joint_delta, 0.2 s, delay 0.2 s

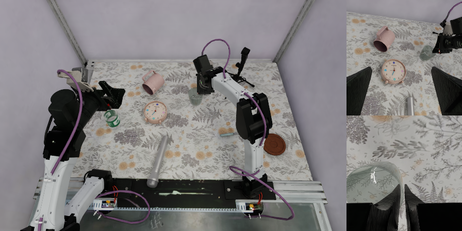R joints 24 119 99 -41 13 21, 453 -127 89, 52 -1 -85, -1 -100 1, 5. L joints -7 42 62 -29 11 -20, 257 228 362, 94 -30 -15, -23 -90 36, 85. Camera -183 -4 945, 51 3 -86, 2 -100 -2

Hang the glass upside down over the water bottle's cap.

R501488528471493493495
